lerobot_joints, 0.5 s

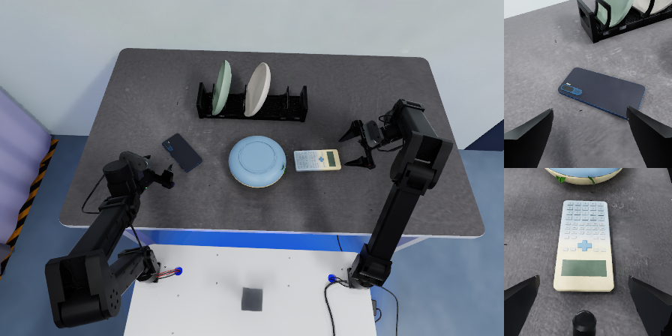R joints -15 134 107 -83 -44 -120, 400 -301 56, -6 73 -68, 100 8 0, 91. L joints 13 63 20 10 24 23, 318 308 94, 83 -23 -50, -32 -94 -11, 75. Camera -99 11 882, 46 0 -89, 3 -100 1
{"right_j1.pos": -15.4, "right_j2.pos": 134.2, "right_j3.pos": 106.6, "right_j4.pos": -82.9, "right_j5.pos": -43.6, "right_j6.pos": -120.0, "right_grip.pos": 99, "left_j1.pos": 13.2, "left_j2.pos": 63.5, "left_j3.pos": 20.2, "left_j4.pos": 10.3, "left_j5.pos": 24.1, "left_j6.pos": 22.6, "left_grip.pos": 81}

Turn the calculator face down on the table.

{"right_j1.pos": -13.6, "right_j2.pos": 134.4, "right_j3.pos": 101.6, "right_j4.pos": -76.2, "right_j5.pos": -44.2, "right_j6.pos": -117.9, "right_grip.pos": 100, "left_j1.pos": 13.2, "left_j2.pos": 63.5, "left_j3.pos": 20.2, "left_j4.pos": 10.3, "left_j5.pos": 24.1, "left_j6.pos": 22.6, "left_grip.pos": 80}
